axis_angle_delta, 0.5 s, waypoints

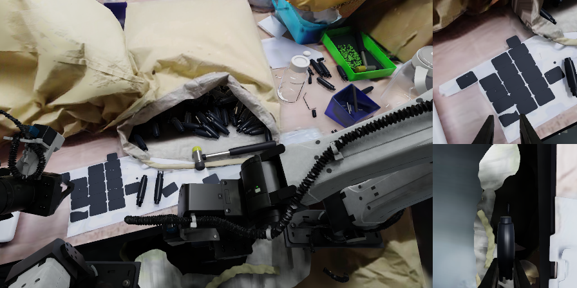R 22 -10 35, -1 26 -97, 100 -5 -2, 16. L 171 278 97, 47 -19 -86, -38 -92 0, 28. Camera -83 16 553, 53 -12 -84, -20 -98 1

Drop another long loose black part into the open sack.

right position: 0.3 -0.2 0.1; rotation: -0.13 -0.62 -0.77 1.7; gripper: 0.0
left position: 0.0 0.0 0.0; rotation: 0.21 0.95 0.23 0.1; gripper: 2.9
